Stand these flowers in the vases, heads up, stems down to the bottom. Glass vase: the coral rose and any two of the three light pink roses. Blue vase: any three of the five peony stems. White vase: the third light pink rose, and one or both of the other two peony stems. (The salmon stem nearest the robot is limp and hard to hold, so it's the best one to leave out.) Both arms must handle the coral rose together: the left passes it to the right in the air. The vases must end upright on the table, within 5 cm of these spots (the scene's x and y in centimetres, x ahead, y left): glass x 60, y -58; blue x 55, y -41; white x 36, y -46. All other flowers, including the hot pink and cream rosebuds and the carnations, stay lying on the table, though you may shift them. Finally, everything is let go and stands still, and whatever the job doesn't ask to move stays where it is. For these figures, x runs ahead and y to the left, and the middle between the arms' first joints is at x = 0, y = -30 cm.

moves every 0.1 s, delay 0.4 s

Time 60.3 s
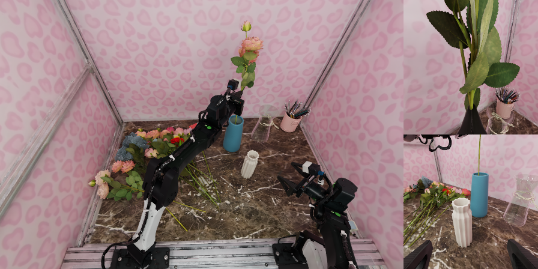C551 R582667340436510576577500564091 L541624409559491580581501441000

L497526505498499498500
L498529507498499498500
L498528507498499499500
L498527507498499499500
L497521506499499499500
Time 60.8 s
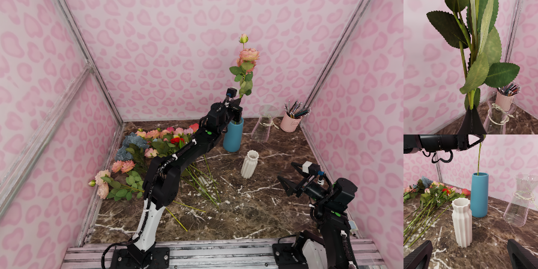C551 R582667340436510576577500564091 L541633409559494581581498441000

L497515505500499498500
L497511505
L496508505501499498500
L496504504
L496503504
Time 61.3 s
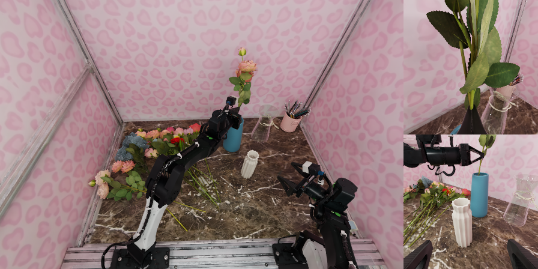C551 R582667340436510576577500564091 L542648411559501581581495441000

L496502504501499498500
L496504504
L496507504
L496508504500499499500
L496505504
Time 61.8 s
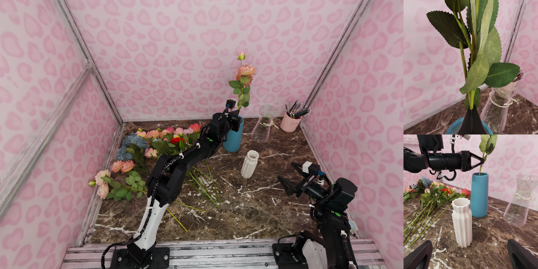C551 R582667340436510576577500564091 L542652411559502581581494441000

L496500504
L496498504502499499530
L496497504502499499530
L496497504502499499520
L496498504
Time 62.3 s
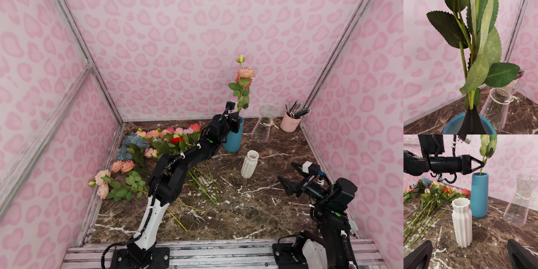C551 R582667340436510576577500564091 L543655411559503581581493441000

L496498503
L497499503
hold
hold
hold
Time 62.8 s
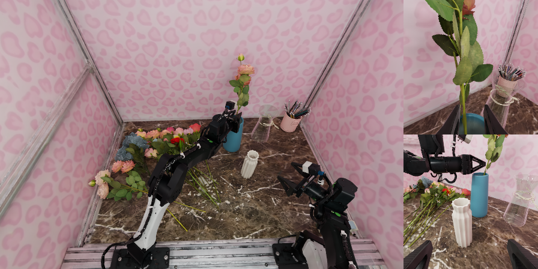C551 R582667340436510576577500564091 L542655412559502581581493441030

hold
hold
hold
L492498489
L484496478
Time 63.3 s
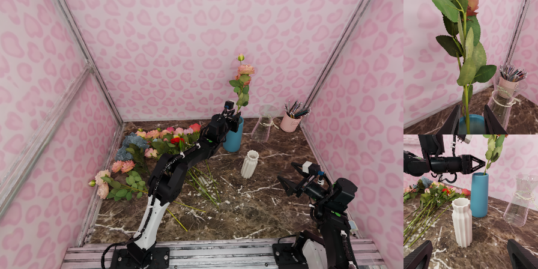C551 R582667340436510576577500564091 L541655413558501581581493442030

L476492468
L472476462500499498500
L478470471502499497500
L481467477500495495500
L482468482497492494500
L482477485490487495500
L481482489486484495500
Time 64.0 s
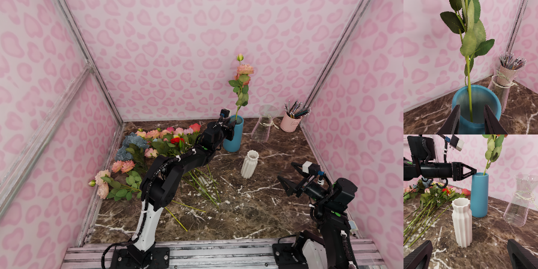C551 R582667340436510576577500564091 L536661405558507581581493442030

L481489490483482496495
L478493492481480496495
L472494493481479495500
L466493492481478495500
L462495490482478495500
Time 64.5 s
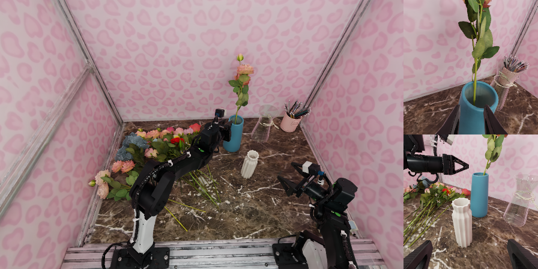C551 R582667340436510576577500564091 L529658399550513586586485452029

L459497490482478495500
L456500489482478495495
L453502489482478495495
L447503489483477495495
L445503489484477495500
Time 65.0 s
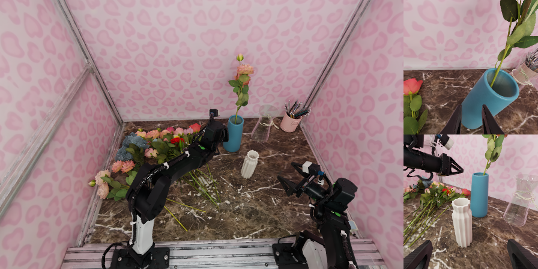C551 R582667340436510576577500564091 L522663398533532589593474475025

L458496490489482496500
L460497489490483497500
L459498489489484497500
L463495490491485497500
L459495490491484497500
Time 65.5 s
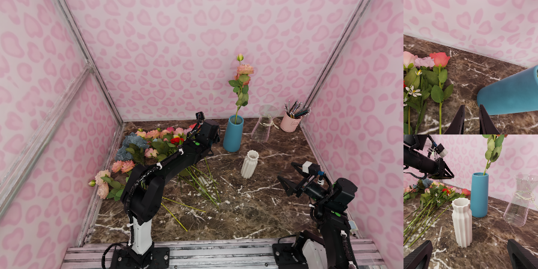C551 R582667340436510576577500564091 L506672395513554583594467507018

L459497489490484497500
L464495489491486497500
L462498489490485497500
L462502489489485497500
L467502489490487498500
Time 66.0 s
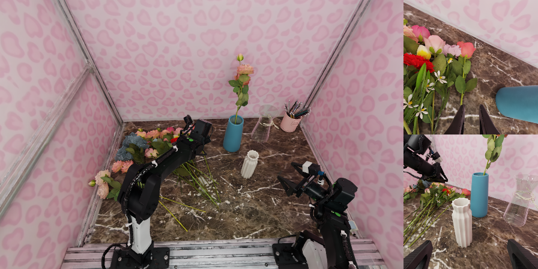C551 R582667340436510576577500564091 L493679393501566575590467528018

L465507489488486498495
L464513488486485498495
L470513489487488499500
L468521488484486500500
L469524487483485500500
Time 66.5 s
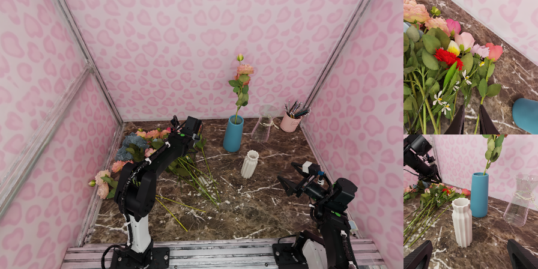C551 R582667340436510576577500564091 L479683392491575565582469548017

L475518488486488500500
L475517486485487500500
L478515486485488500500
L479513489486488500500
L484510487488491501500
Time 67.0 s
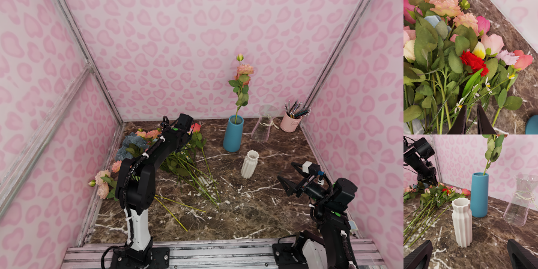C551 R582667340436510576577500564091 L468689391484584552572474565014

L486510485488491501500
L489507486488492501500
L488507488489492501500
L487508487489492502500
L487507486489493502500
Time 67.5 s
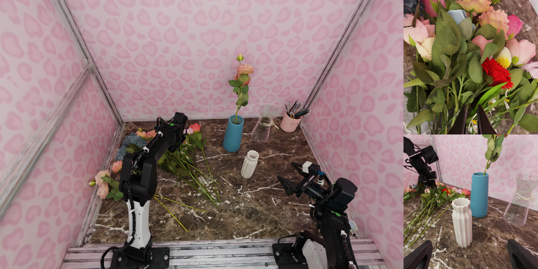C551 R582667340436510576577500564091 L461696390480590538562482576014

L489506487489493502500
L489505487490493502500
L489505486490493502500
L491503485491495502500
L493500486493497502500
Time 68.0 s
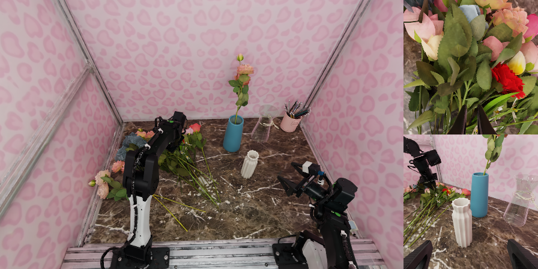C551 R582667340436510576577500564091 L459699391479593530556487582014

L494498487494498502500
L495497488495498503500
L495497488495498503500
L494497489495498503500
L495498490496499503500
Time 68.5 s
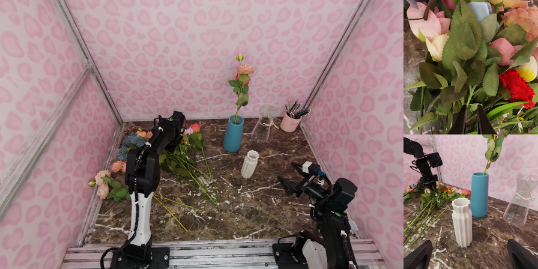C551 R582667340436510576577500564091 L458701390478595524552490585014

L495499492497499502500
L496500495498500502500
L497500497
L497499499
hold
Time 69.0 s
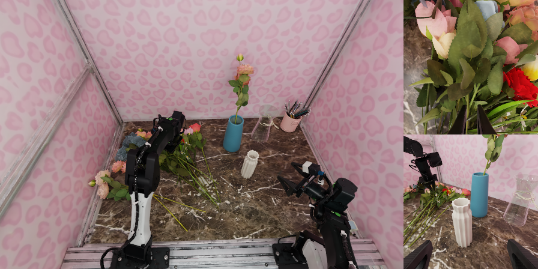C551 R582667340436510576577500564091 L457700388478595521551493586014

hold
hold
hold
L499503500
L498506501
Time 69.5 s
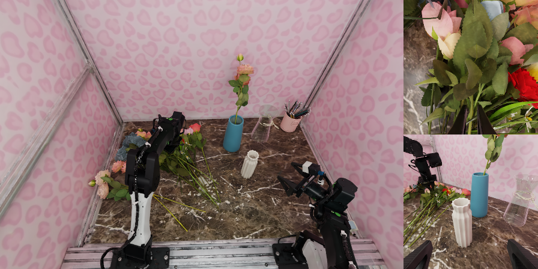C551 R582667340436510576577500564091 L456700387476595519551495586014

L496510502
L495512504
L495515506
L497516507
L499514507
L500514506
L500515505
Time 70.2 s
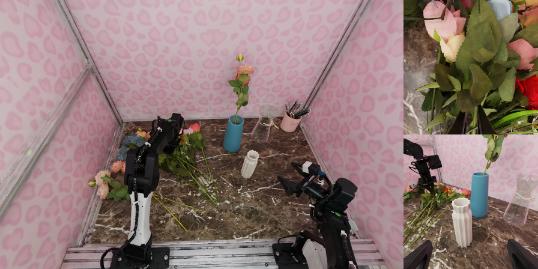C551 R582667340436510576577500564091 L454703387476595518550496587014

L499516504
L499516504
L499516503
L500515504
L501512503
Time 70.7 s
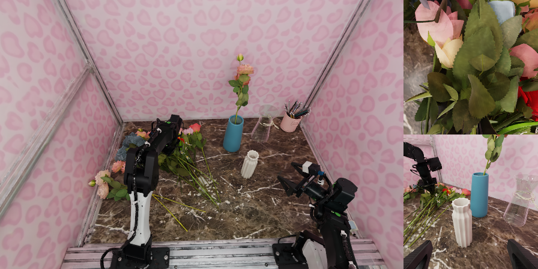C551 R582667340436510576577500564091 L453706388476595520549495587014

L501510503
L501508502
L501507501
L501507501
L502507500
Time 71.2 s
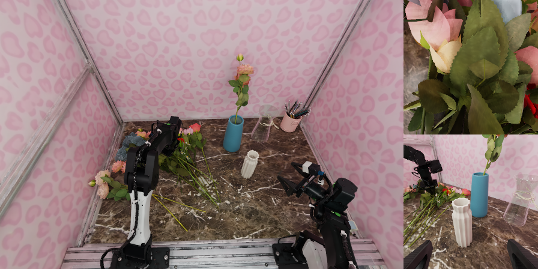C551 R582667340436510576577500564091 L452709389476595520549495587014

L502507500
L501506500
L501505499
L501504499
L501503499
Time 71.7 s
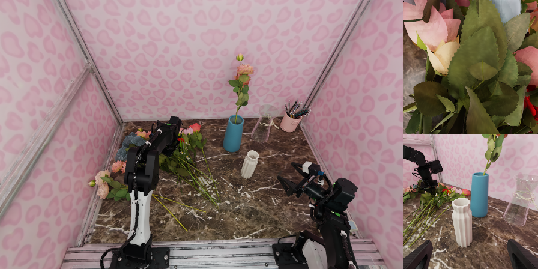C551 R582667340436510576577500564091 L452710389476595520550494586014

L501503499
L501503499
L501502499
L501502499
L501502499
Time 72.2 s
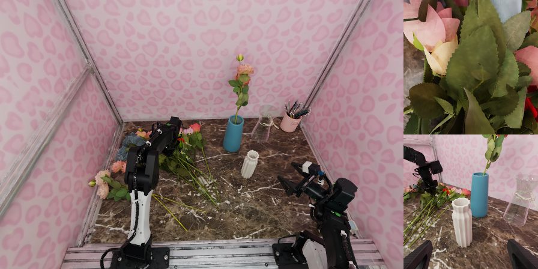C551 R582667340436510576577500564091 L452711389476595520551495586014

L501502499
L501501499
hold
hold
L501501499
hold
hold
L501501499499500500486
L501500499499500500486
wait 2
L501498500
L501496500
L501496500
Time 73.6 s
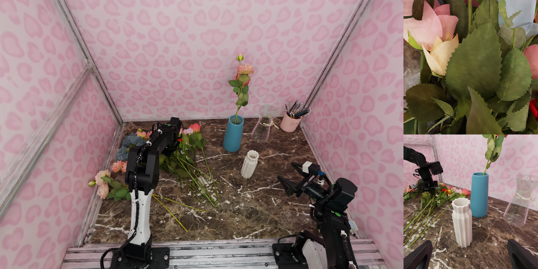C551 R582667340436510576577501564091 L452712389476595519551496586001

L501496500
L495486504503500502500
L490476508505501505500
L484463514508501509500
L477450521511502512500
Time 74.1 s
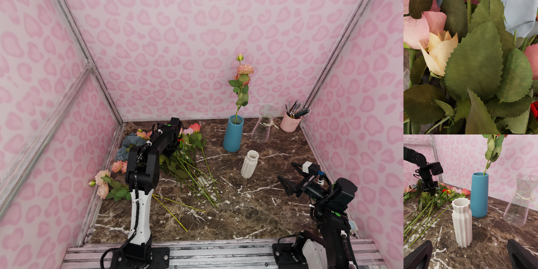C551 R582667340436510576577501564091 L452712389476595519551496586000

L469441527514502516500
L463437529515501517500
L460435528516501518500
L460434527516501519500
L461434527516502519500
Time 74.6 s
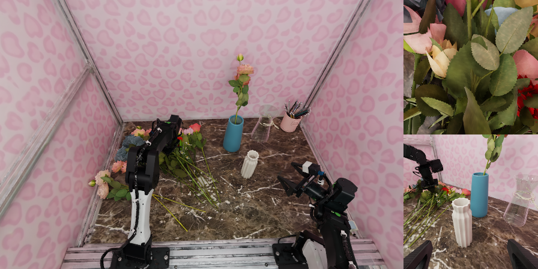C551 R582667340436510576577501564091 L451707391473594521552496585000

L462431527516502520500
L462428527517501520500
L462428526517501520500
L464429523517501521500
L465430522518501522500
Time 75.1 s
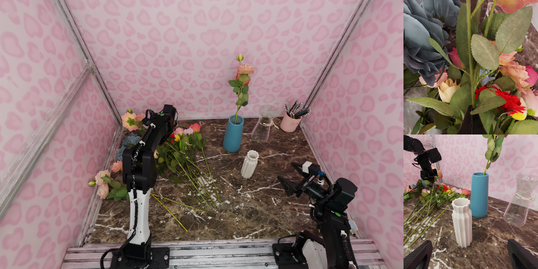C551 R582667340436510576577501564091 L440692400460586532555495583000

L470427520520500522500
L474420518522500522500
L479426513520499517500
L482427509520498515500
L484430505519498513500
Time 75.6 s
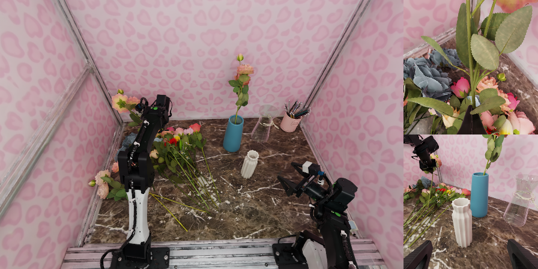C551 R582667340436510576577501564091 L431676408447573543560496580000

L486438503518498510500
L488446501516497508500
L489453500514497506500
L490458499512496505500
L490460499512496505500
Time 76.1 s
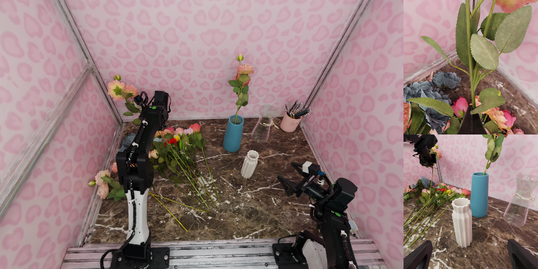C551 R582667340436510576577500564091 L427666412439561551563497578000

L490460498512496505500
L492462499511497504500
L494470499509498502500
L496484500505499501500
L498498501
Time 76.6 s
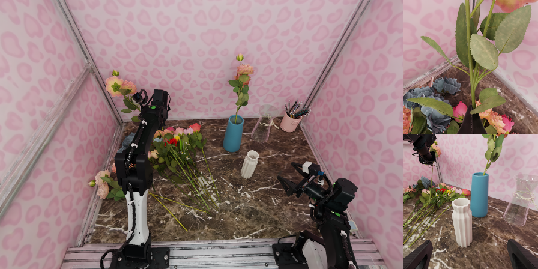C551 R582667340436510576577500564091 L426662413437556554563497578000

L500506502
L501508502
L501508501
L501508501
L501507501
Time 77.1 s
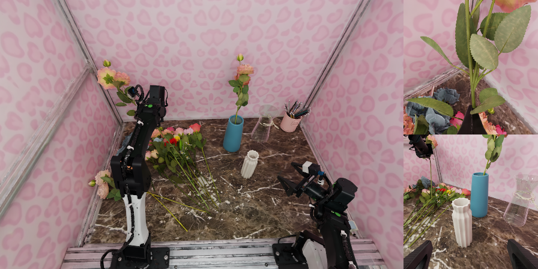C551 R582667340436510576577501564091 L424652412434548557561490578000

L501507501
L501507501
L501506501
L501506501
L501505502
L501504502
L501504501
L501504501
L501503501
L500503501
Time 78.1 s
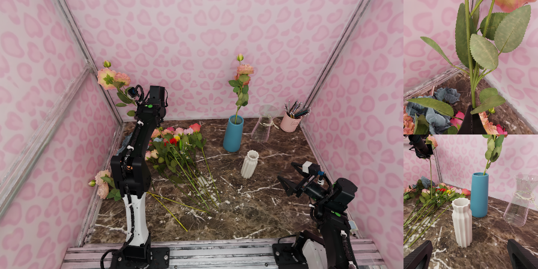C551 R582667340436510576577501564091 L424652412434549557561491578000

L500502501
hold
L500498499
L500497499
L500498499
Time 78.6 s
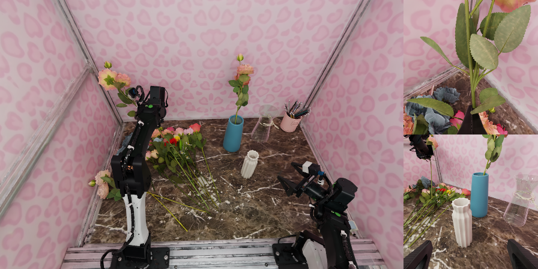C551 R582667340436510576577501564091 L424654412435550557562491578000

L500498499
L500497499
L500497499
L501481497504500504500
L501465494508500508500
L510445492513505508500
L517425490517510507500
L517428491517509504500
L527426493519512502500
L536434495518516501500
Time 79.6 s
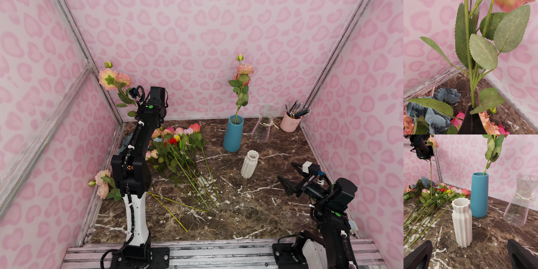C551 R582667340436510576577501564091 L424654412434548557563494578000

L549440497517520501500
L559438496518523501500
L562435495520524500500
L562434493521524500500
L562434493522523500500
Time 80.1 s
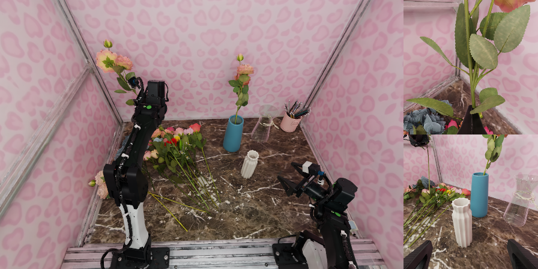C551 R582667340436510576577501564091 L432632410440534572573485567000

L563436492522523500500
L565439491522524500500
L565439489522524500500
L558440487521522500500
L551443486520520500500
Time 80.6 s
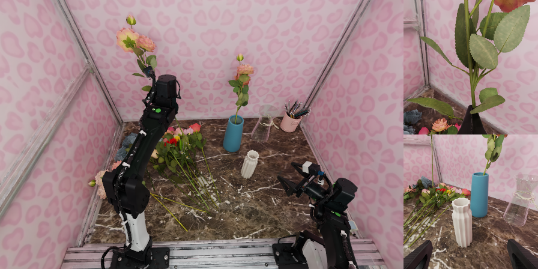C551 R582667340436510576577501564091 L455615411463518591588476541000

L545444486520518499500
L545447486519517499500
L547451486519518499500
L548457488518518499500
L549465491516518500500
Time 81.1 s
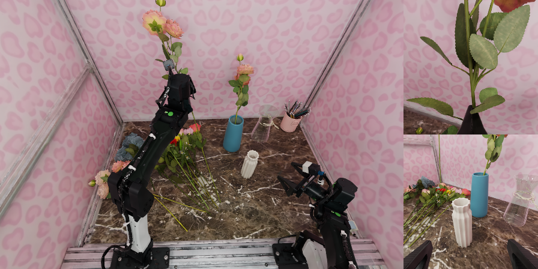C551 R582667340436510576577501564091 L478603410487502599596474513000

L551470492516518501500
L549473491515517501500
L550472488516518501500
L550470486517519501500
L545471485516518500500
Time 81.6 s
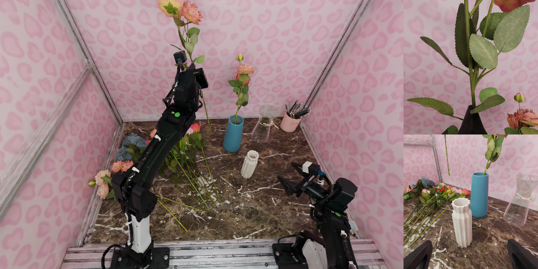C551 R582667340436510576577501564091 L493590407505485599596473491000

L546473483517518500500
L546476482517518501500
L543478482516517501500
L539481482515516501500
L533483482514515500500
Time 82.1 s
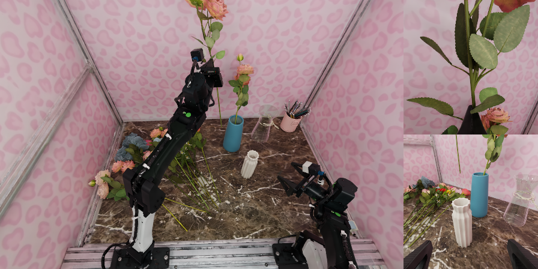C551 R582667340436510576577501564091 L510585406524473593593478470000

L529484483513513500500
L525485483512512500500
L522486484511510500500
L517487486509508499500
L515488487509507499500
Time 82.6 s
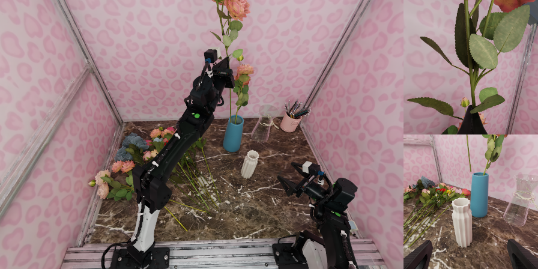C551 R582667340436510576577501564091 L522582404538463585587484454000

L515489488508507499500
L516490488508507500500
L517491487508507500500
L515492488507507500500
L512492489506506499500
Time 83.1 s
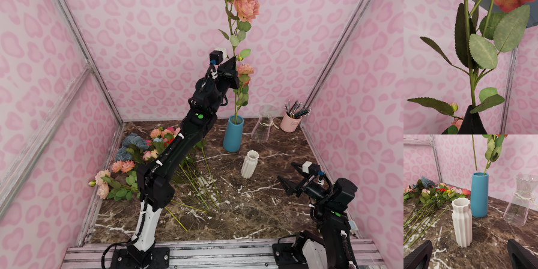C551 R582667340436510576577501564091 L528580402546457578583488445000

L509492490505505499500
L507492491504504499500
L507492491504504499500
L507492491504503499500
L506494492504503499500
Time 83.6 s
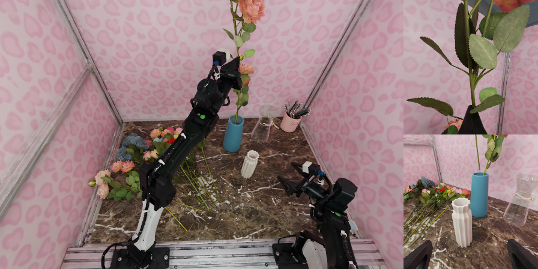C551 R582667340436510576577501564091 L531580401549455575580491441000

L504497495502502500500
L502499498
hold
L500501502
L500502502
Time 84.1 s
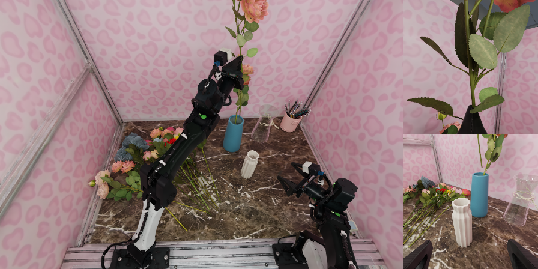C551 R582667340436510576577501564091 L533578399550452572579492439000

L500502501
L500502501
L500502501
L500502501
L499502501
